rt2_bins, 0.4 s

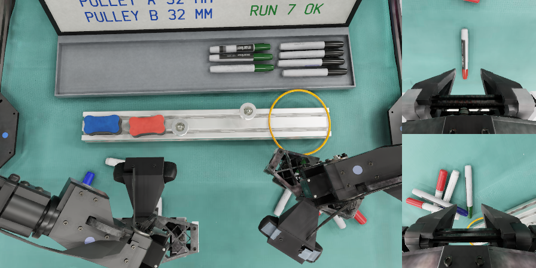R -102 -178 62, 1 -2 -100, 52 85 -1, 46. L -189 83 72, 0 -1 -100, 1 -100 1, 45. Camera -130 1 681, 20 0 -98, 0 -100 -1

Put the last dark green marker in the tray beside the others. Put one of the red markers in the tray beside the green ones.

0 128 128 128 128 128 128 78 128 128 128 128 128 128 78
